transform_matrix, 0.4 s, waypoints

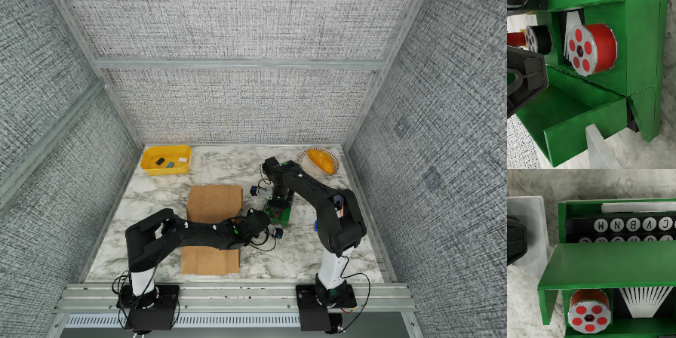R 307 -154 94, 3 1 -100, 95 -30 2, 43. L 282 -83 74, 74 -33 -59, -54 25 -81, 0. Camera -125 -52 873, 63 -1 -78, 0 -100 0
right matrix: 0.300 0.954 0.025 0.307 0.954 -0.300 0.010 -0.154 0.017 0.021 -1.000 0.094; gripper: 0.043
left matrix: -0.409 -0.536 0.739 0.282 -0.913 0.246 -0.327 -0.083 -0.006 -0.808 -0.590 0.074; gripper: 0.000

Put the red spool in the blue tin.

right matrix: 0.292 0.956 0.010 0.302 0.956 -0.292 -0.002 -0.156 0.001 0.010 -1.000 0.061; gripper: 0.044
left matrix: -0.409 -0.536 0.738 0.282 -0.912 0.245 -0.328 -0.083 -0.005 -0.808 -0.590 0.074
